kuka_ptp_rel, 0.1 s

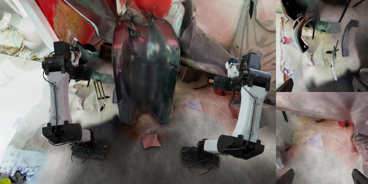R joints -13 77 98 -85 -5 -10, 271 -356 311, 45 -1 -89, -2 -100 0, 95. L joints 13 77 97 -83 5 10, 277 357 311, 47 2 -88, 2 -100 -1, 95. Camera -198 40 990, 51 2 -86, 8 -100 2

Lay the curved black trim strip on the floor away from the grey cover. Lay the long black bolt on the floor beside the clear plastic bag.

L: PTP_REL {A1 0.07, A2 -1.25, A3 -2.32, A4 2.51, A5 2.34, A6 2.36}
L: GRIP(87.5)
